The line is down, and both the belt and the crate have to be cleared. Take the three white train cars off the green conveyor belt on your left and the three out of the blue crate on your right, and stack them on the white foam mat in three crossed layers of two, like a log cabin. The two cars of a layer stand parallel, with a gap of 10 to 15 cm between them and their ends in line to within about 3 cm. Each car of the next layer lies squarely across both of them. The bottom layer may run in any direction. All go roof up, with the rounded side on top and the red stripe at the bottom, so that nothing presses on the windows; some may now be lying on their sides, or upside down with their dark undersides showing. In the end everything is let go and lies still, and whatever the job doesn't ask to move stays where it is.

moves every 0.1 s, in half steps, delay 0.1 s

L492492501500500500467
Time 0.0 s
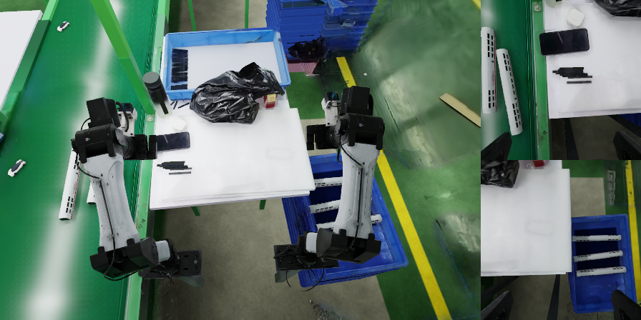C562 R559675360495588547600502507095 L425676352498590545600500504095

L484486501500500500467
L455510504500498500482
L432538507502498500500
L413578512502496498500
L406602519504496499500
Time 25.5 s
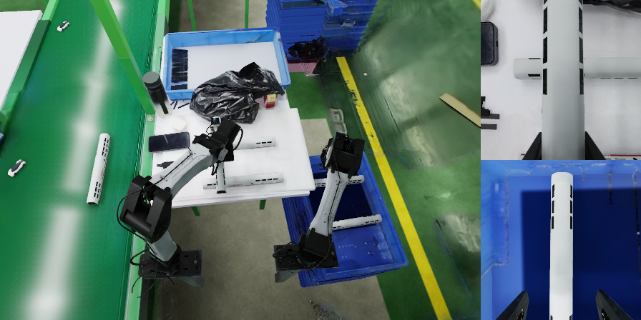C562 R613801388546589505510500401065 L479721375494588548600502510034

R512498492497504491500
R510500491497504493500
R505500493499504496500
R503502494
hold
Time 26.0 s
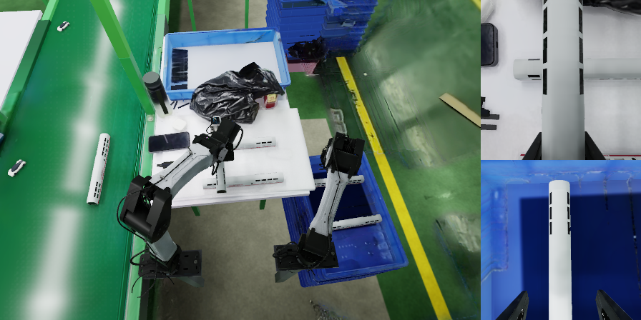C562 R614800387549587504509500400065 L479721375494587548600502510034

hold
R498502498
R498502498
R498502498
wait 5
R496512499 L500508498
R494522499 L500514498
R493550503500498500500 L500534500
R494568511 L500552500
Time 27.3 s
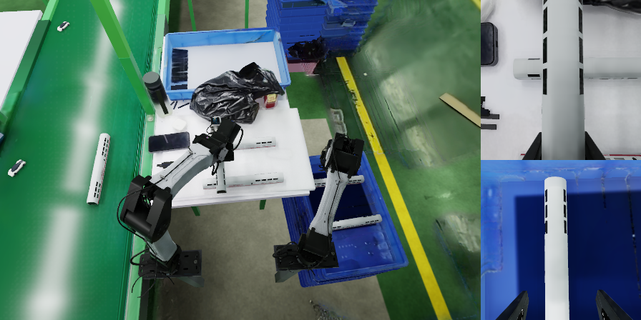C562 R613804385548588502508497400065 L479721375494588548600502510034

R499572518 L498564498
R500566522507498497500 L498562498
R504542525507498497500 L502544502
R507522528509498497500 L503530507
R507504528509498497500 L503518505
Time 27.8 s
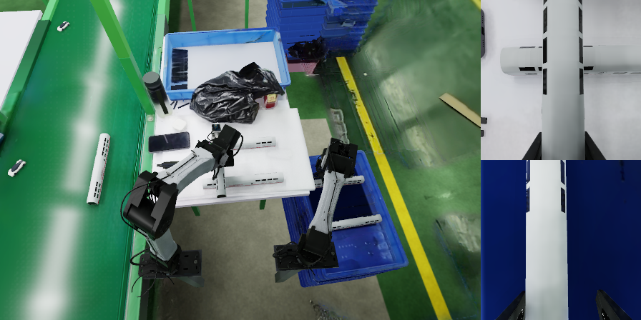C562 R613819385548588501509497400065 L479730375493588547600502510034

R504498523507498497500 L500514502
R503498517 L498512498
R502496514 L497514495
R502496514 L497514495
R502496514 L497514495
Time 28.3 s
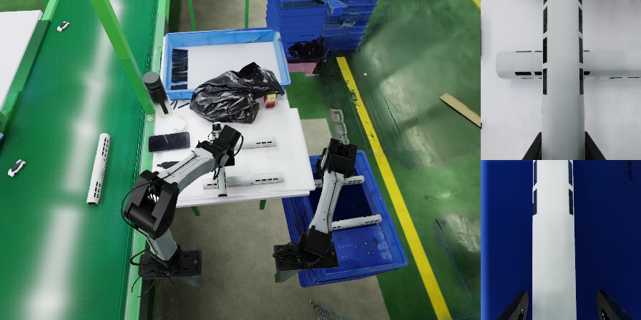C562 R613819385548588502509498400065 L479731375494588548600502510034

R502496514 L497510495
R500496510 L498506500
R501498506
hold
hold
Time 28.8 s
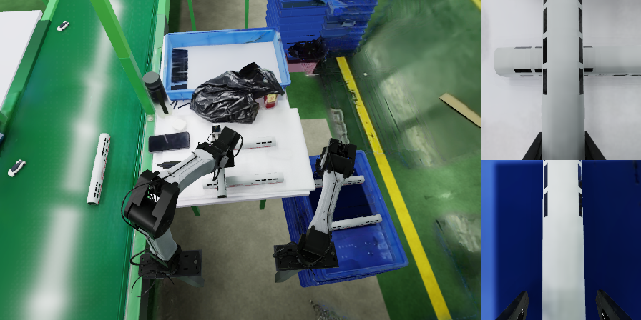C562 R613818387549587504509499400065 L479732375494588548600502510034

hold
R500500500500500500460 L500502498500500500533
R500500500500500500460 L500500498500500500533
R500500500500500500477 L498498498498500500521
R500498500500500500492 L500494500
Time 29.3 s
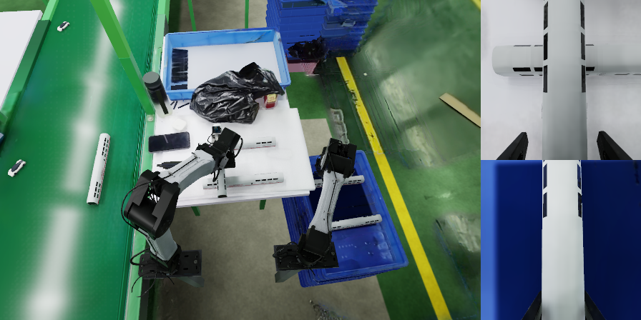C562 R613818387549587504509499400034 L479733375494588548600502510065

R500484500500500500492 L500478500
R500468500500500500492 L502464500
R500424500 L490426500
R500380500 L480390501
R506328513504494501490 L426394496
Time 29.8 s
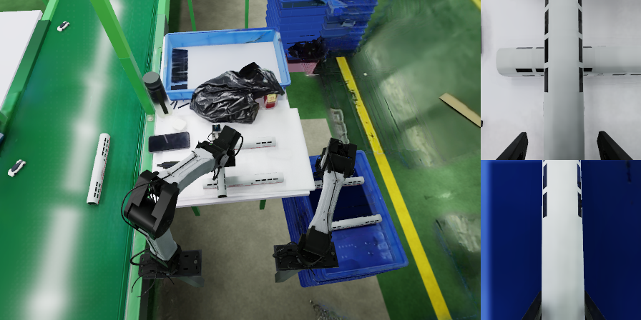C562 R612814384548588501509496400034 L479727375494588547600502510065

R508298526506488499490 L372416489
R507294521506478501490 L333458480
R503304509501470504490 L328492473493508505500
R497318495495460505490 L340510473493514503500
R493326491493452507490 L349508481496518501500
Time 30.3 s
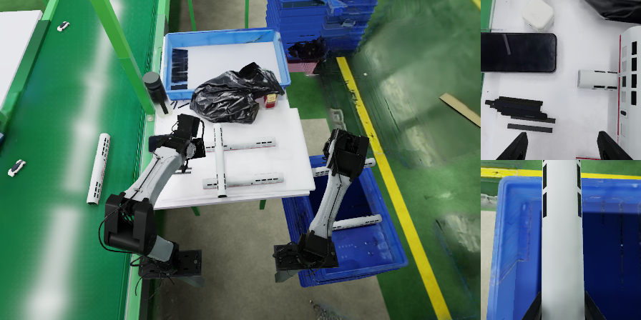C562 R613777390548587512522501403034 L446718374491588546598501517065

R486328487493448507490 L354500489500520500500
R476328486493446507490 L358494498506522499500
R456332484493444507490 L358494500506524499500
R441338480493444507490 L360498503506524499500
R420346478493444507490 L357500508506524499500
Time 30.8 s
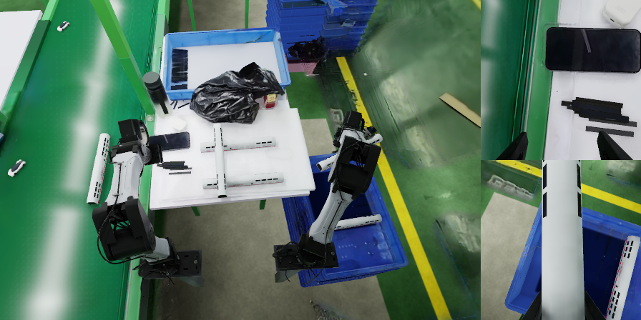C562 R609741389541588525553499415034 L408721369491590544598501518065

R406348480495442507490 L356494514508524499500
R381356486497442506490 L354490514510524502500
R369364484499442506490 L352492510508524501500
R358380478499444504490 L359502505506522499500
R354392473501446504490 L366510504505520497500
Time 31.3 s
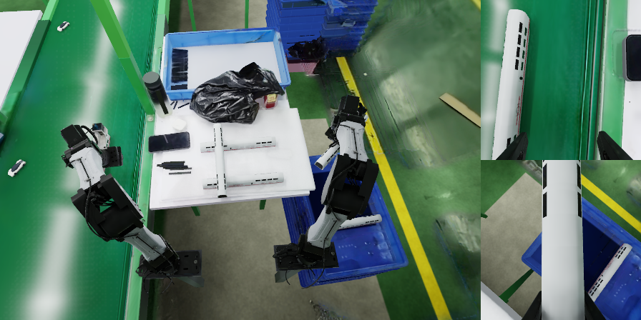C562 R589719388530589535577499437034 L376723370492588546599501515065

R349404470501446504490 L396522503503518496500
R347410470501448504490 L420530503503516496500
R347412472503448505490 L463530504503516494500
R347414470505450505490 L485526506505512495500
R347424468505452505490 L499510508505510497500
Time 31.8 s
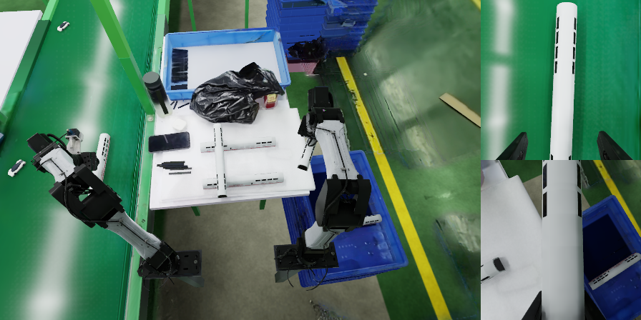C562 R557704385515589542595499469034 L359730369495589545599501510065

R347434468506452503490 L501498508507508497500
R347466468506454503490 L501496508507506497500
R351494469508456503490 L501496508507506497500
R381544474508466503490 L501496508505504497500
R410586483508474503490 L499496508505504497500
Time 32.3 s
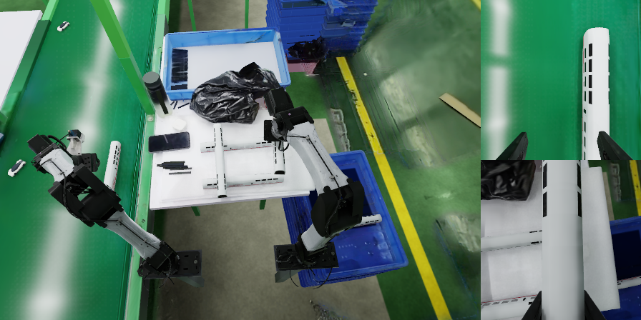C562 R524703379500590544600498503034 L359731369496589546600500508065

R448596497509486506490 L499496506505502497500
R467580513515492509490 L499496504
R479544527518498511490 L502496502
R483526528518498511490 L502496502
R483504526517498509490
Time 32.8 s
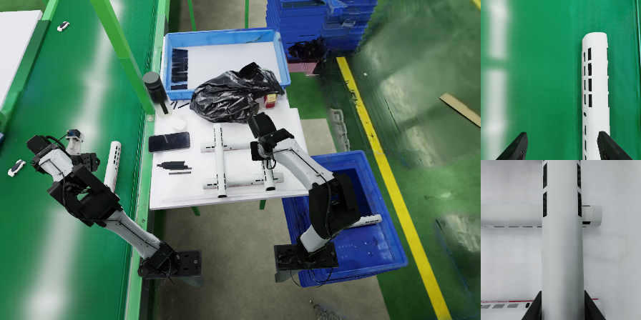C562 R519722376498590543600498509034 L359730370497588548600499507065

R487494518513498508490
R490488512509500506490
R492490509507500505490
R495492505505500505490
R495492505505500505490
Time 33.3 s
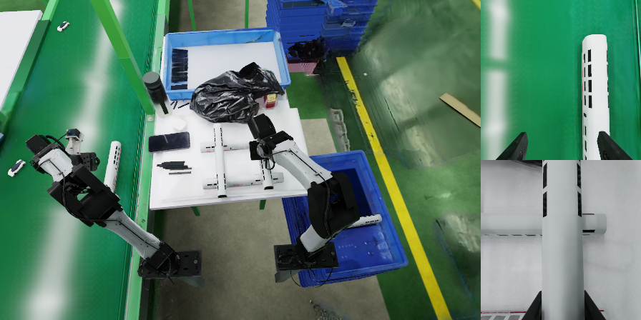C562 R518723378497589546600499510034 L359730370497588548600499507065

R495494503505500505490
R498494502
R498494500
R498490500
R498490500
